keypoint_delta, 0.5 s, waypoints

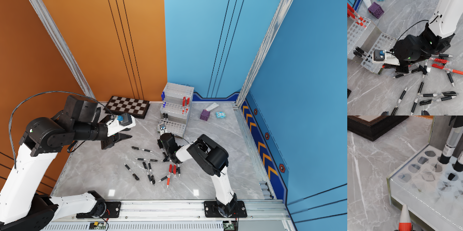R -70 816 531, -32 41 86, 93 -4 36, 10. L -170 473 314, 63 68 39, 26 29 -92, 28. Camera 878, 0 76 65, 100 0 0

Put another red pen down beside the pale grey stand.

R497484501500482507488484503 L500500501501502496498499504
